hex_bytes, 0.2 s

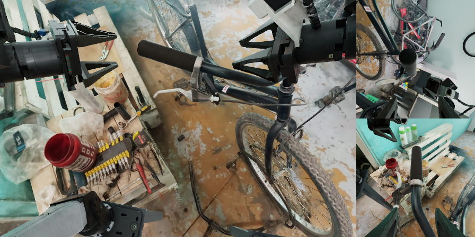R 92 310 260, -83 48 29, 34 2 94, 51. L -150 302 274, 81 39 43, 23 -89 39, 55. Camera 827, -7 91 40, 100 8 0

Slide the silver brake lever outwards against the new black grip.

done
